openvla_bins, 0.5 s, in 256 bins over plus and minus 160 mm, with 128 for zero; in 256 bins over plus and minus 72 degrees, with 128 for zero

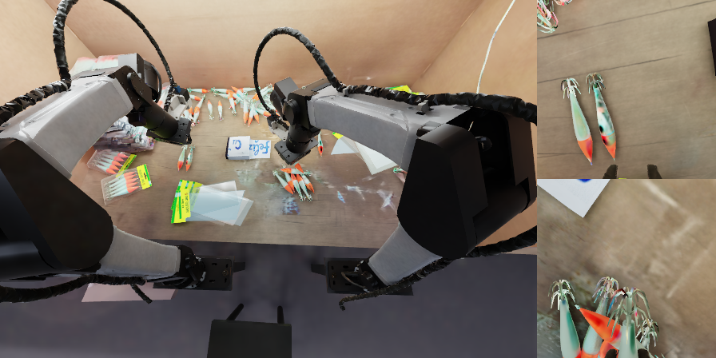R 70 -62 569, -3 32 95, 81 -54 21, 13. L -244 -114 553, 8 15 99, 97 20 -11, 18. Camera 568, -4 -40 -91

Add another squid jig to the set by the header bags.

171 78 165 130 147 172 0 218 134 106 128 153 189 116
